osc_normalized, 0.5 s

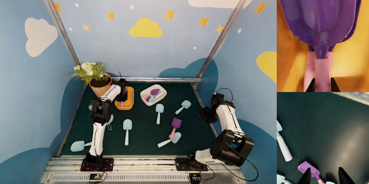R 263 -422 146, 17 -7 -98, -93 -35 -14, 44. L 480 185 52, 18 -2 -98, 1 -100 3, 22. Camera -116 70 872, 65 -3 -76, 0 -100 3

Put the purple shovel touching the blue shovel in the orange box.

[0.000, 0.000, 0.000, 0.000, 0.000, 0.000, 0.03, 0.002, -0.001, 0.006, 0.001, 0.004, -0.002, 0.78]
